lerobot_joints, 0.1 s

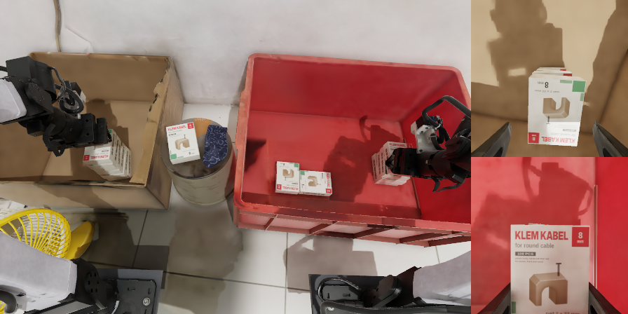R joints -33 113 49 -6 -10 -25, 328 -431 111, 40 -3 -92, -9 -100 -1, 65. L joints 19 104 59 -32 3 8, 342 373 178, 25 4 -97, 19 -98 1, 83. Camera 46 6 730, 43 1 -90, 3 -100 0
{"right_j1.pos": -32.5, "right_j2.pos": 113.0, "right_j3.pos": 49.0, "right_j4.pos": -5.8, "right_j5.pos": -10.5, "right_j6.pos": -25.3, "right_grip.pos": 71, "left_j1.pos": 19.4, "left_j2.pos": 104.0, "left_j3.pos": 59.4, "left_j4.pos": -31.6, "left_j5.pos": 2.8, "left_j6.pos": 7.9, "left_grip.pos": 91}

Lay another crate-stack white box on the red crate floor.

{"right_j1.pos": -30.6, "right_j2.pos": 101.5, "right_j3.pos": 50.9, "right_j4.pos": -15.5, "right_j5.pos": -10.2, "right_j6.pos": -23.2, "right_grip.pos": 58, "left_j1.pos": 19.4, "left_j2.pos": 104.0, "left_j3.pos": 59.4, "left_j4.pos": -31.6, "left_j5.pos": 2.8, "left_j6.pos": 7.9, "left_grip.pos": 91}
